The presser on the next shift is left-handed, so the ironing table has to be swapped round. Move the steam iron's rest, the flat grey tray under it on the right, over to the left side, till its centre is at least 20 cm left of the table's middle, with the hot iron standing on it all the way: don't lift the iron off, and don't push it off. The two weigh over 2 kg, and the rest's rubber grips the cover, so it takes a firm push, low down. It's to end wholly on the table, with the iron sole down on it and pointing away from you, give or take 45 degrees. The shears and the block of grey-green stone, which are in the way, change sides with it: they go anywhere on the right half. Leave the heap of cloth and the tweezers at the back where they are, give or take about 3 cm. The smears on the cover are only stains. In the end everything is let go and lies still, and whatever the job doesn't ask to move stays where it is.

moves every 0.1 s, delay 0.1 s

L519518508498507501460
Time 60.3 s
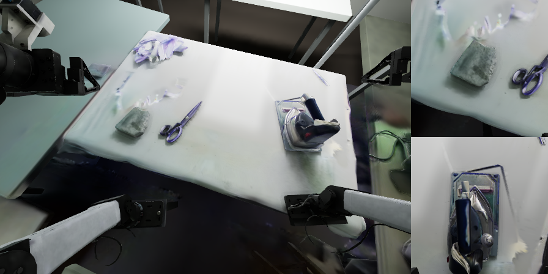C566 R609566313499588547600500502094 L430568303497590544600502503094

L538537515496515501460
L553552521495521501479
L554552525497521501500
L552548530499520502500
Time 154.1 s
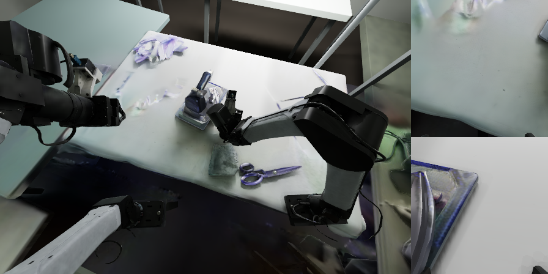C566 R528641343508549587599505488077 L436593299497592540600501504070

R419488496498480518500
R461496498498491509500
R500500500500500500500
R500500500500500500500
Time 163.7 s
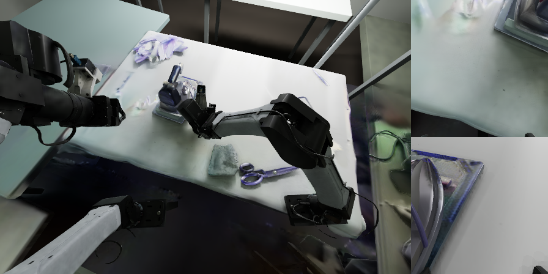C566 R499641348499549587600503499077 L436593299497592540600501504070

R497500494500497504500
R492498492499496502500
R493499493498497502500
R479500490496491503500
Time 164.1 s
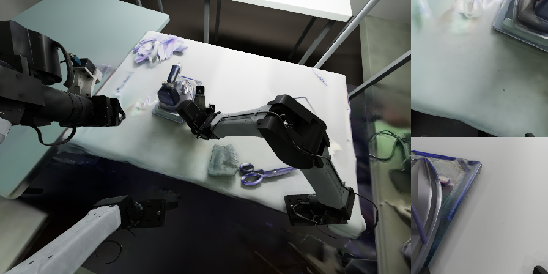C566 R499641348499548588600504499078 L436593299497592540600501504070

R463501486494484504500
R408490457491464518500
R354479428489445532500
R335475418488439536500
R316471408487434539500
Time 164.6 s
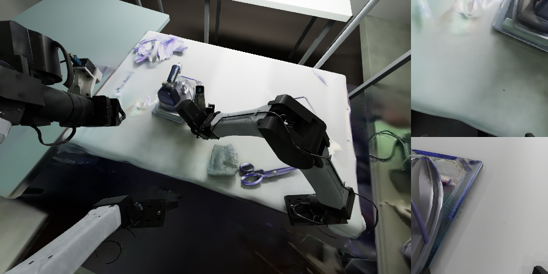C566 R498641348499548588600503500077 L436593299497592540600501504070

R340480430489446532500
R365489453491460525500
R500500500500500500500
R500500500500500500500
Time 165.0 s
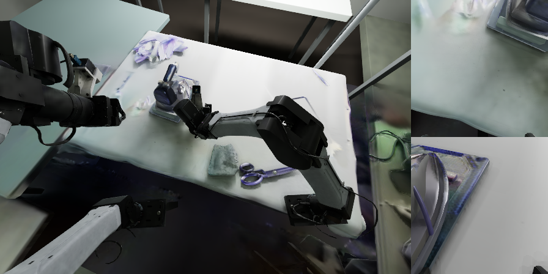C566 R495641348496550587600503503078 L436593299497592540600501504070

R498501499500498504500
R494500497500496503500
R499498494499497500500
R504496492498498497500
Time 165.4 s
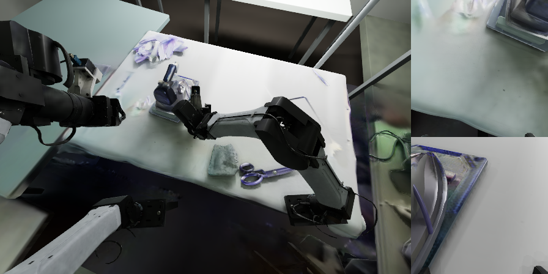C566 R495641348496548587600503503078 L436593299497592540600501504070

R507497500498498497500
R509497508498498497500
R506498514498498498500
R505499519498498498500
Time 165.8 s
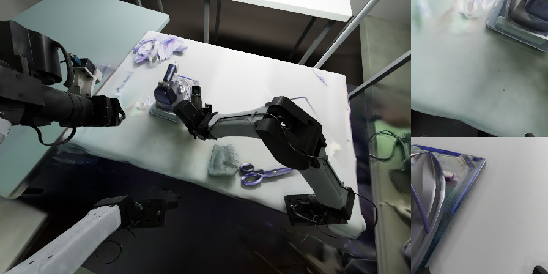C566 R496641349497548587600502503078 L436593299497592540600501504070

R498500514498498498500
R490502507498497499500
R473507491497491502500
R461510480495486505500
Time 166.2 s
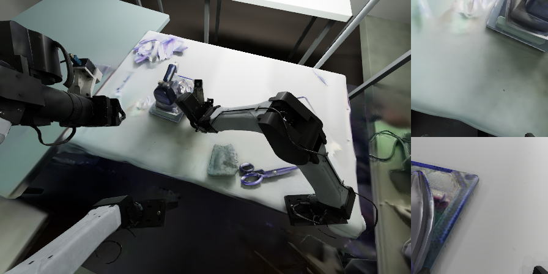C566 R497640354497548588600503501078 L436593299497592540600501504070

R408500449492466519500
R354490418490446532500
R335487407489440535500
R317483396488434539500
R320483396488435538500
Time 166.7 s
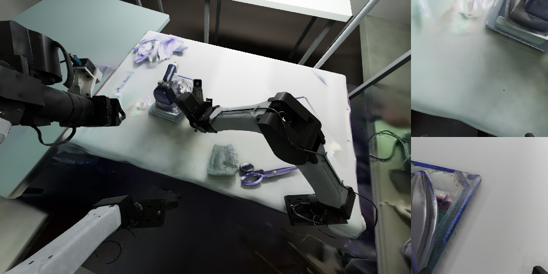C566 R496640354496548587600504502077 L436593299497592540600501504070

R500500500500500500500
R500500500500500500500
R497500498
R494500497
R500501494499499497500
R505501492499501492500
R505501492499500493500
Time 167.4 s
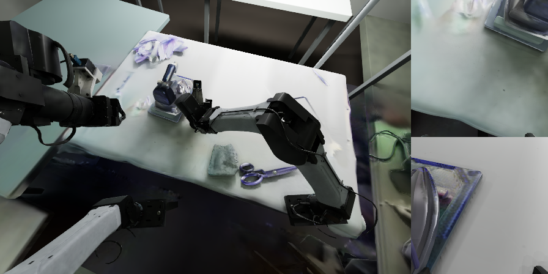C566 R496641353496549587600504503078 L436593299497592540600501504070

R503500492499500494500
R497499494500499496500
R494499495500499497500
R491501497500499497500
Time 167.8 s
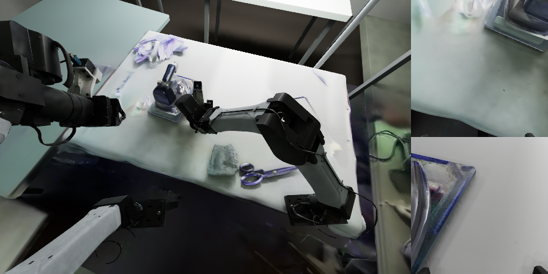C566 R497641353498550587600501502078 L436593299497592540600501504070

R487502498
R473504489499494502500
R462507479497489505500
R406500449493467520500
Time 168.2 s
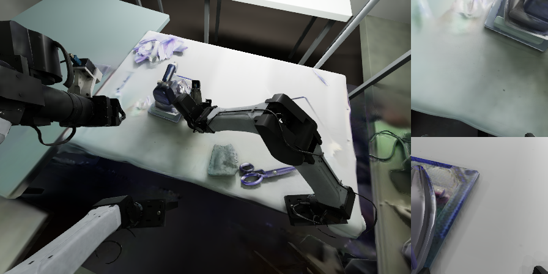C566 R496641353499549587600501501078 L436593299497592540600501504070

R352489420490447533500
R336485410489442536500
R320481399488436540500
R353489421490449531500
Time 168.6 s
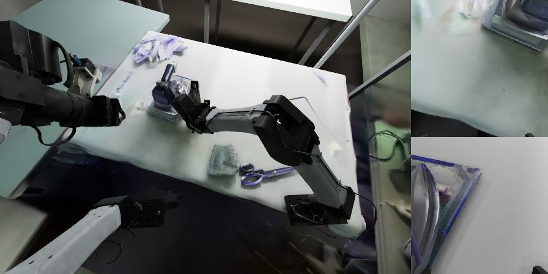C566 R494641353498549587600502501078 L436593299497592540600501504070

R500500500500500500500
R500500500500500500500
R496500497
R493501495
R505498493
R516495489
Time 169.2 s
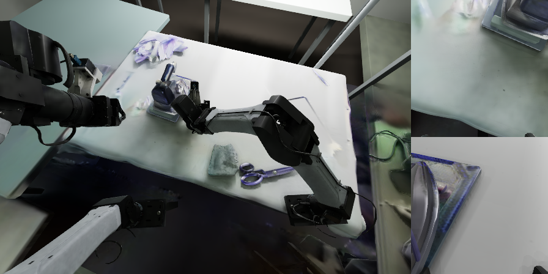C566 R494641353497549587600503502078 L436593299497592540600501504070

R525489484497497500500
R526482482495495499500
R526465481490493499500
R528450480487491499500
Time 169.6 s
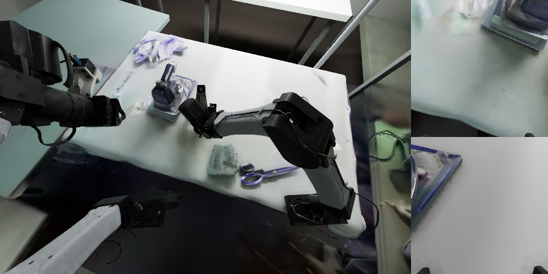C566 R502641347497552585600501503078 L436593299497592540600501504070

R531436477483489498500
R533432472481487497500
R524458476484489496500
R515487479487491495500
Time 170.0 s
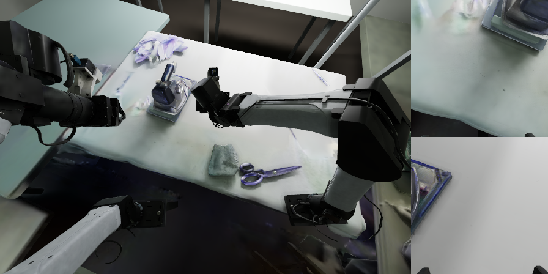C566 R511620343490561578599504510078 L436593299497592540600501504070

R507511484490493494500
R504516487492495494500
R502510491495496496500
R501506494497497498500
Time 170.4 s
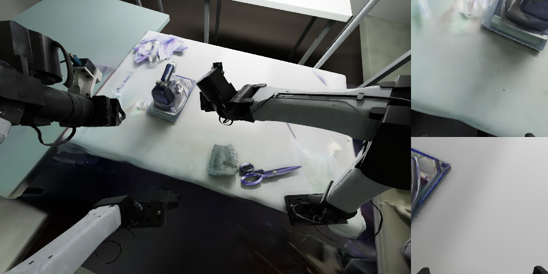C566 R513618340489568573599501514078 L436593299497592540600501504070

R500504496498498498500
R500502498
hold
R498498500
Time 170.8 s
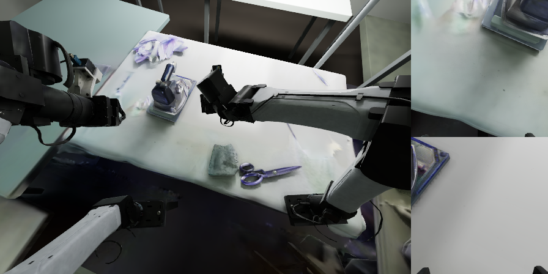C566 R514620339489570571599499516078 L436593299497592540600501504070

R498498500
R499498501
R499498501
R499498501
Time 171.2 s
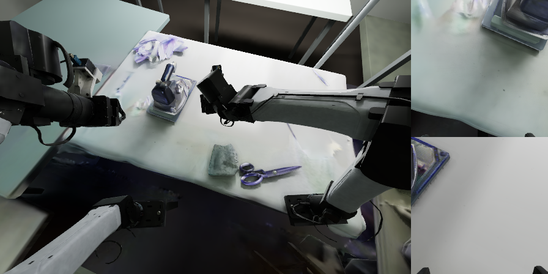C566 R514620339489570571599499516078 L436593299497592540600501504070

R499498501
R500498501
R500498501
R500498501
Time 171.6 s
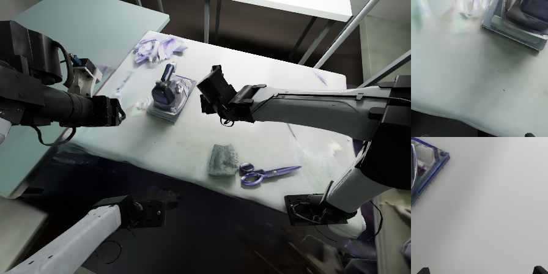C566 R514620339489570571599499516078 L436593299497592540600501504070

R500498501
R499498501
R499498501
R500498501
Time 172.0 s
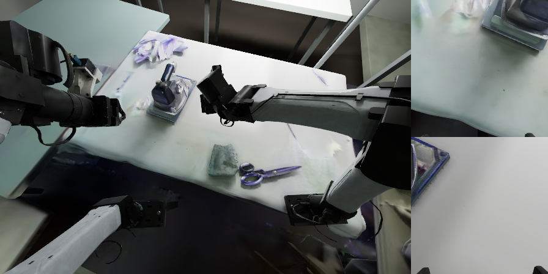C566 R514620339489570571599499516078 L436593299497592540600501504070

R500498501
R500498501
R499498501
R500498501
R500498501
done
